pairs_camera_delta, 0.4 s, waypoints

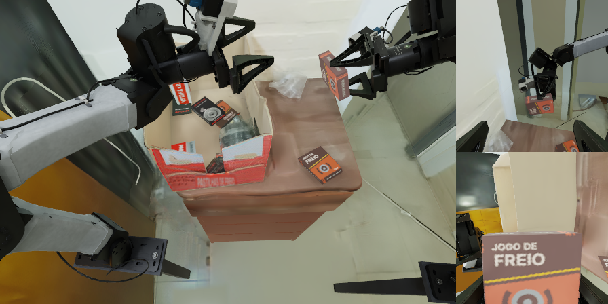R 241 -164 552, -90 18 41, 44 47 77, 81. L 53 -193 446, 96 -29 6, 28 86 -43, 92. Camera 649, -4 -48 -87

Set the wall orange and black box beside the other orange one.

R: position x=+10 y=+24 z=+72 rotation rx=+21.7 ry=+21.1 rz=-23.8 grip=-26 | L: position x=-21 y=+24 z=+18 rotation rx=-4.0 ry=-0.7 rz=+3.6
